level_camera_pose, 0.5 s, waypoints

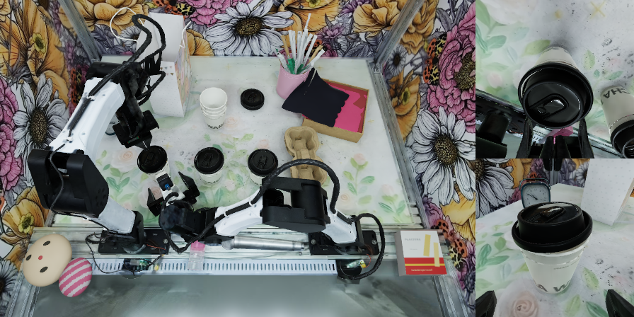R -193 798 333, -51 24 82, 84 -2 53, 94. L -240 709 408, 7 99 -12, 85 0 53, 5. Camera 889, 2 89 46, 100 -2 0
R452699333449524582584498553094 L440677352507599488585500553005

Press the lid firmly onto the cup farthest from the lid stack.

R448702337448519583585498553094 L440681351507599487585501552005
